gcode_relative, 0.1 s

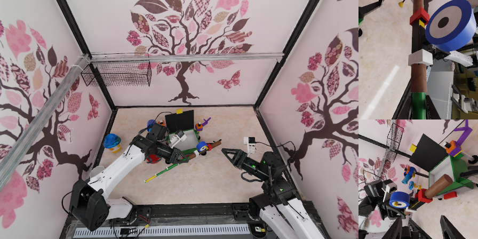R 200 -157 258, 67 72 -19, 20 -41 -89, 54. L 185 31 229, -15 -84 -51, -59 -34 73, 15. Camera -125 60 888, 64 -1 -77, -3 -100 -1

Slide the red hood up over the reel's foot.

T1 G91 G1 X2.5 Y-0.4 Z-5.1 A3.0 B2.5 C0.5 S53.7
T2 G91 G1 X0.0 Y0.0 Z0.0 A0.0 B0.0 C0.0 S0.0
